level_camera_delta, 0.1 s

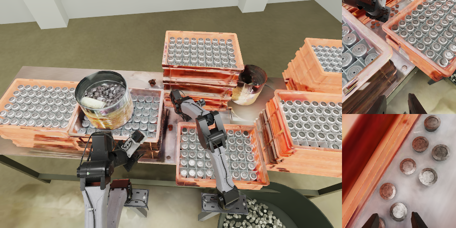R 137 933 629, 47 79 41, 45 19 -88, 40. L -113 694 288, 58 64 51, 66 1 -75, 26. Camera 969, 1 83 55, 100 -1 0

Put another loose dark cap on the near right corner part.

R501502501500500500495 L500500500500500500501
